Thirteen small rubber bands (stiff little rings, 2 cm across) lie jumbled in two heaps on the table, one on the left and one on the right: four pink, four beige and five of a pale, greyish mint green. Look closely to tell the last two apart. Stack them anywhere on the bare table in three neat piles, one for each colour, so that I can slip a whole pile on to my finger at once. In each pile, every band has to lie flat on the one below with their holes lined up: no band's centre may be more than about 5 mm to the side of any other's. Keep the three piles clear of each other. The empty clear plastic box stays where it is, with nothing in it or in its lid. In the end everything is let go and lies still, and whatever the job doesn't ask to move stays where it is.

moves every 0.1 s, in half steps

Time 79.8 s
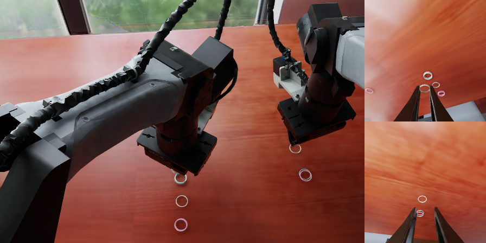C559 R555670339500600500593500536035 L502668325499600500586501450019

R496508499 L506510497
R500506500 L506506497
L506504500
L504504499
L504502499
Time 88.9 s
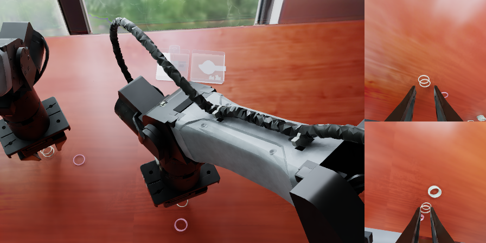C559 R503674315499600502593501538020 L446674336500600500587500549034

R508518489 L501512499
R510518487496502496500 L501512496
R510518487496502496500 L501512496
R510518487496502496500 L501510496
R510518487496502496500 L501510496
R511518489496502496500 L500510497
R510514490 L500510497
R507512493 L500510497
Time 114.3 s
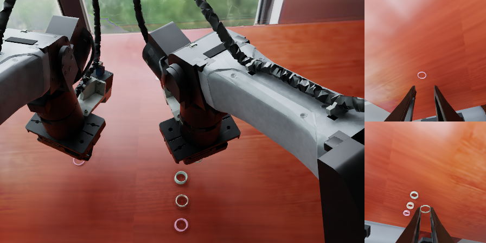C559 R509664328498600503591500541020 L460668333499600501590501456035

R465502490496512499500 L466490523503516497500
R480512489494508497500 L493506510499514499500
R490520484494506497500 L510516499499510499500
R494522483494504497500 L516516499499506499500
R497518486496504499500 L514514497
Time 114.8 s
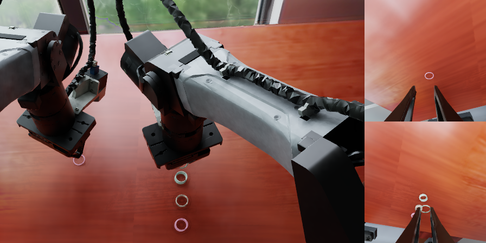C559 R504666327499600502592500538020 L457669334499600499587500451035

R500518486 L513512499
R503516489 L507510499
R503514492 L506506500
R503510494 L504504501
R504510493 L503502500
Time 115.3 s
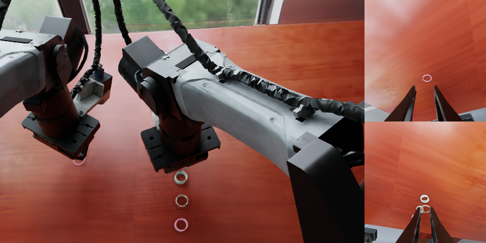C559 R504668326499600502593500538020 L458670334499600500586500449035

R504508493
R504508493
R504508493
R504508493
R504508493
R504508493
R504508493
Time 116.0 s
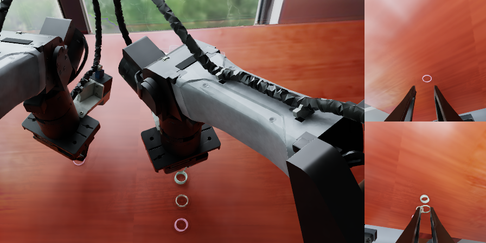C559 R504668326500600501593500538020 L458671334499600500586500449035

R504506493
R503504494
hold
hold
hold
R500508497 L503506497
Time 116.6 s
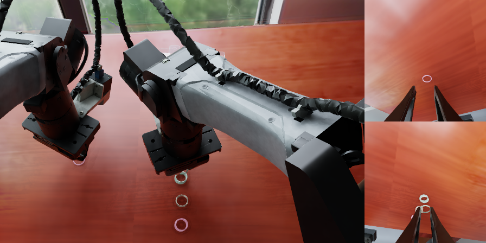C559 R504669325500600501593500537020 L458671334499600500587500450035

R500516494 L503514494499502499500
R497522494 L504520493
R496524496 L504522496
R494524500 L504522499
R496522501 L506522500
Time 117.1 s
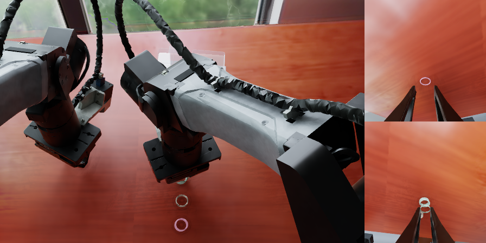C559 R504673324501600500593499537020 L458674332499600499586500450035

R497514503 L504518501
R496506504 L504512501
R496502504 L503508503
L503504503
L504506501
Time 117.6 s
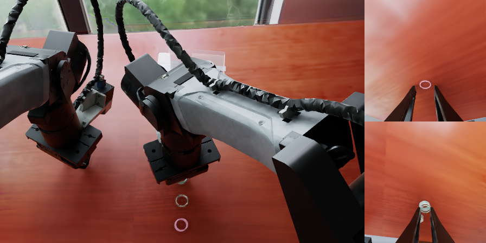C559 R504675324500600500593499537020 L459676332499600500586501450035

L503504500
L503504500
L503504500
L503504500
L503504500
L503504500
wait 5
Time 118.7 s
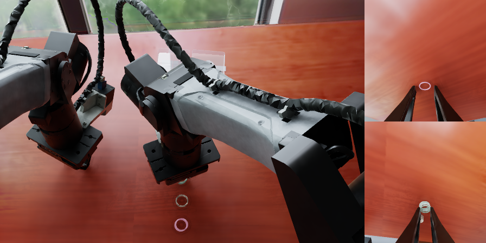C559 R504675324500600500593499537020 L459676332499600499586500450035

hold
hold
hold
R500498500499498499514 L501498501500500500481
R500498500499498499509 L501500501500500500481
L501500501500500500490
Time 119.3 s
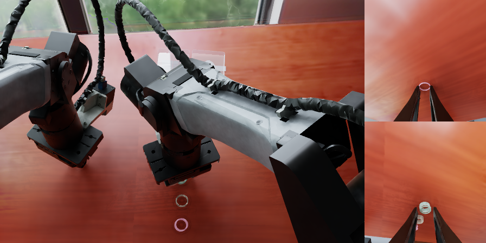C559 R504675324501600500593499537030 L459676332500600499586500449019

R500496500 L499498501
R499494501
R499494501
R500494500
R500468500 L500480500
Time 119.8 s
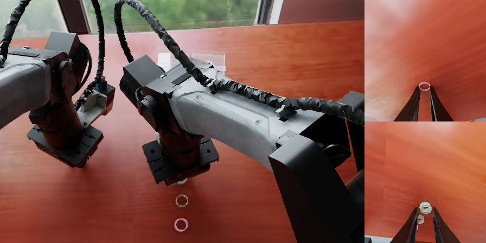C559 R504675324501600500593499537029 L459676332500600499586500449019

R500442500 L500462503
R510422501501502501500 L507448499
R521414498501504501500 L514440491
R564420493501512501500 L542444469
R596420497504518501500 L566444453
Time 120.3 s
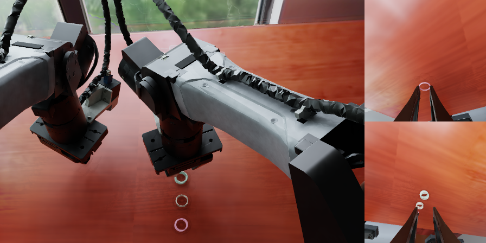C559 R506665324501600499594500535029 L463670331500600498585500447019

R637436501506528503500 L596452437504494499500
R661454499503532500500 L609466425504490499500
R668472495503532500500 L611478413501488499500
R664478496504530499500 L611484413501484499500
R650480496506526500500 L600484425501482499500
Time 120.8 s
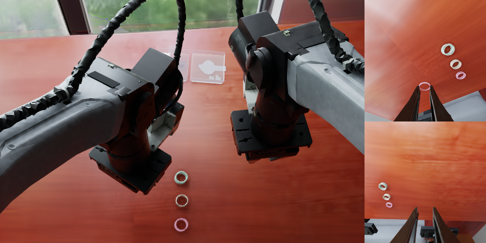C559 R538659325500600500600500509029 L488666317500600500582500443019

R636478499508522500500 L590484432503480497500
R606480498508516500500 L568484449504480499500
R583484495507510501500 L552484462504482499500
R544494493504502499500 L531492480503484500500
R518504490501496499500 L517500489503488500500
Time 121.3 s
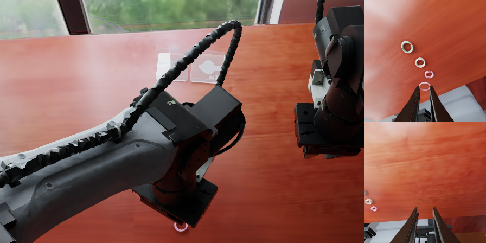C559 R556658325500600501600500496029 L502666306501600500585499447019

R500510489 L508508494501490501500
R494512489499494499500 L504514493500494503500
R493510490 L501516493500496503500
R494508494 L500514494
R499508493 L496510496
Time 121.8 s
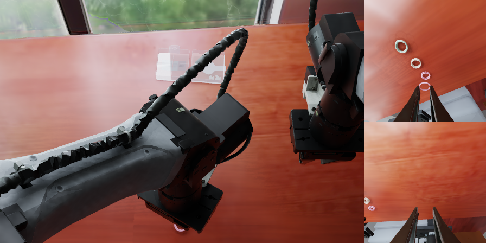C559 R554660324500600500600500499029 L503668305501600499585499448019

R500508494 L496508496
R501506496 L494508497
R503504494 L494506497
R503504494 L494506497
R503504494 L494504497
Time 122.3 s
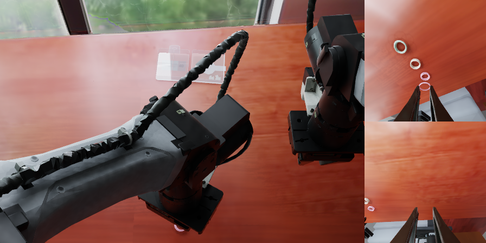C559 R554660324500600500600500499029 L503668305501600500586499448019

R503502494 L494506497
R503502494 L493504499
R503502494 L494504500
R503502494 L494502500
R504502496 L494502500
R504502496 L494502500
L494502500
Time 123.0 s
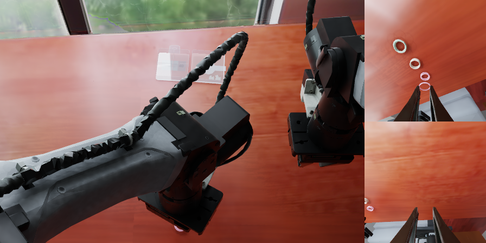C559 R554661324500600499600500499029 L503668305501600500586499449019

L494502500
L494502500
L496502499
R501496499
R503496500
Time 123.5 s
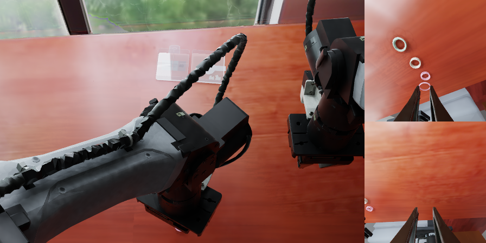C559 R554661323500600499600500499029 L503669304500600499586499449019

R501494501
R501494501
R501494501
R501494501
R501494501
R501494501
R501496501
R501496501
R501496501
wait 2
L500506500
L500516497
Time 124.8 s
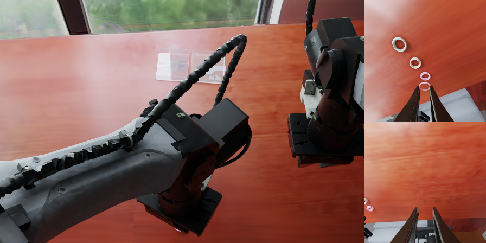C559 R554661323500600499600500499029 L503669304500600499586499449020

L499522496
L500526497
L501524501
L504524504
L504518504
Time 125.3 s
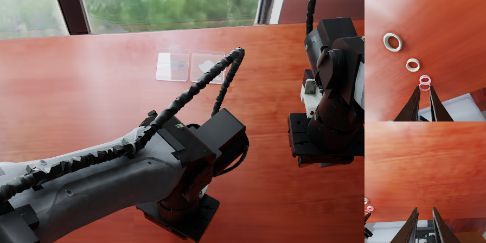C559 R554661323500600500600500499029 L502673303500600499586499449020

L503514503
L501508501
L500506500
L500506500
L500506500
L499506501
L499506501
L499506501
L499506501
L497506500
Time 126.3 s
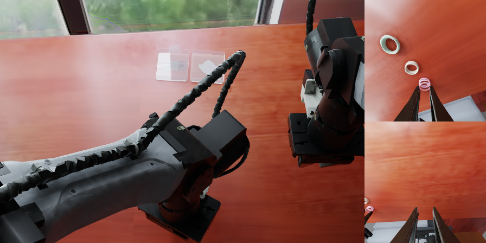C559 R554661323500600500600500499029 L503674303501600500586499449020

L499504501
hold
hold
hold
L500500500499500501509
L500500500499500501509
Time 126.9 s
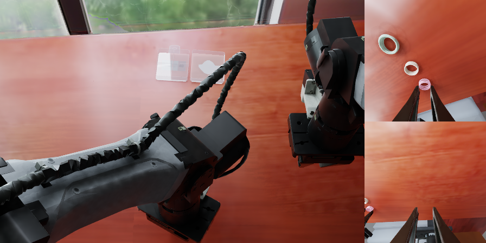C559 R554661323500600500600500499029 L503675303500600499586500449025

L501500501499500501506
L503498503
L503496503
L504494504
L504464504
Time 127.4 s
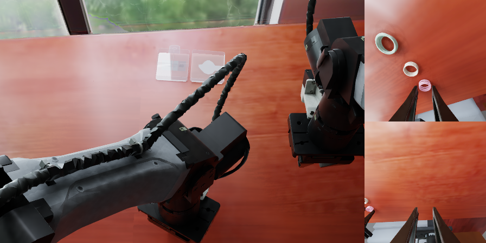C559 R554661323500600500600500499029 L502675303499600498586500449027

L504434504
L500410503503498497500
L492396497504496496500
L470402487504490496500
L455412480504486496500
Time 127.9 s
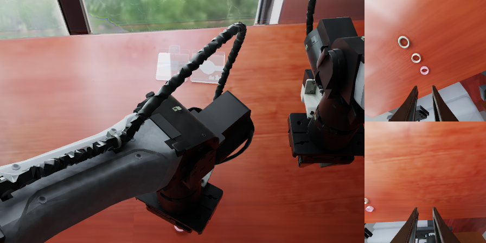C559 R554660323500600500600500499029 L502662303501600501587499450027

L449434478503484497500
L449452480503482497500
L460482478499488501500
L476502476496492504500
L489512480496496504500
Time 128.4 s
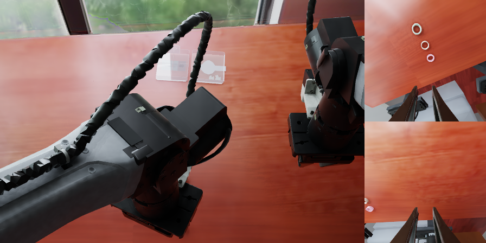C559 R554660324500600500600500499029 L496657300502600501590499457027

L494512483496498504500
L499510487
L501508490
L500508492
L500506494499500501500
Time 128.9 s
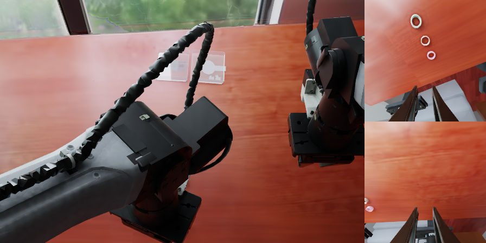C559 R554660324500600500600500499029 L495659298500600499590500457027

L500502497
hold
hold
hold
hold
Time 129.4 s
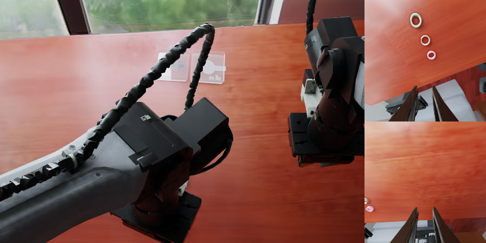C559 R554660324500600500600500499029 L495659298500600499590500457027

hold
hold
hold
hold
hold
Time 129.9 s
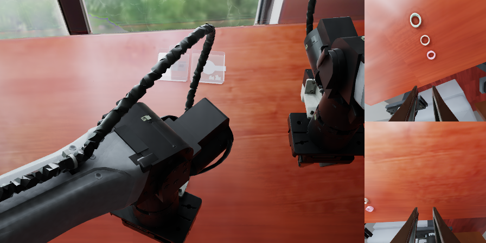C559 R554660324500600500600500499029 L495659298500600499590500457027

hold
hold
hold
hold
hold
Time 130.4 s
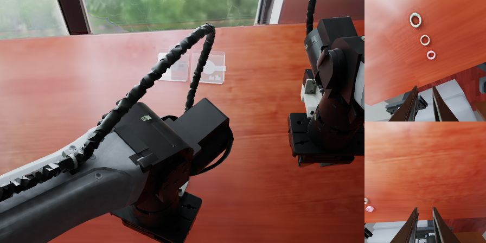C559 R554660324500600500600500499029 L495659298500600499590500457027

done
